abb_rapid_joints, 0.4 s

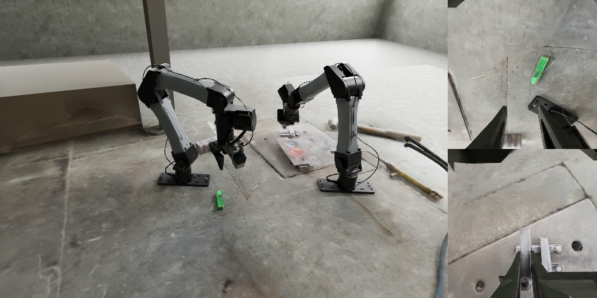R joints 29 107 66 -15 14 22, 417 -123 52, 59 6 -80, 6 -100 -3, 17. L joints -108 66 55 -75 2 41, -64 136 122, -6 -7 -100, -50 86 -3, 49. Camera -862 96 675, 85 6 -52, 7 -100 0
T_ROB_R: MoveAbsJ [29.4,106.7,66.3,-15.3,14.0,22.1], vmax, fine, tool0;
T_ROB_R: g_MoveTo 16.7;
T_ROB_L: MoveAbsJ [-108.3,65.7,55.2,-74.5,2.1,41.5], vmax, fine, tool0;
T_ROB_L: g_MoveTo 49.0;

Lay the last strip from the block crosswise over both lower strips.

T_ROB_R: MoveAbsJ [29.3,106.5,66.7,-15.4,13.9,22.3], vmax, fine, tool0;
T_ROB_R: g_MoveTo 0.0;
T_ROB_L: MoveAbsJ [-124.1,67.4,47.8,-67.7,3.6,47.1], vmax, fine, tool0;
T_ROB_L: g_MoveTo 49.2;
